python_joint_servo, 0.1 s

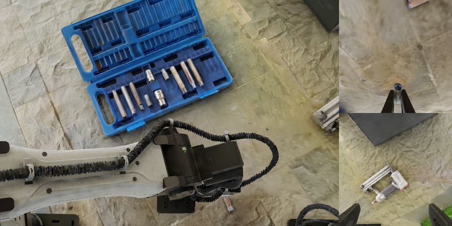R joints -41 90 111 -87 -18 -36, 277 -482 322, 48 -2 -87, -3 -100 1, 94. L joints -74 103 67 -54 0 15, 85 12 47, -1 1 -100, -100 -2 1, 10. Camera -1 -2 716, 35 4 -94, 2 -100 -4
right.servo_j([-0.713, 1.579, 1.937, -1.523, -0.308, -0.624])
right.gripper.move(0.094)
left.servo_j([-1.298, 1.804, 1.161, -0.940, -0.001, 0.255])
left.gripper.move(0.010)

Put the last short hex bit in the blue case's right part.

left.servo_j([-1.166, 1.767, 1.332, -1.150, 0.000, 0.020])
left.gripper.move(0.000)
